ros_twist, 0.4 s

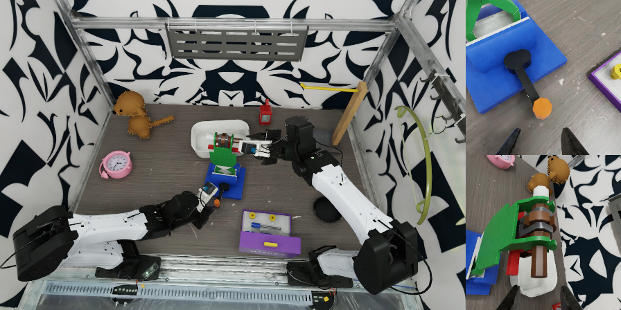R 323 -70 280, 50 76 -42, 71 -8 70, 34. L 197 56 81, 55 -52 -65, -68 -73 0, 36. Camera -169 -36 925, 56 2 -82, 4 -100 0

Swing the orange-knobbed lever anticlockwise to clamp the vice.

right_twist: {linear: {x: 0.000, y: 0.000, z: 0.000}, angular: {x: 0.00, y: 0.00, z: 0.00}}
right_gripper: {position: 0.034}
left_twist: {linear: {x: 0.002, y: 0.000, z: 0.001}, angular: {x: 0.00, y: 0.00, z: 0.00}}
left_gripper: {position: 0.036}
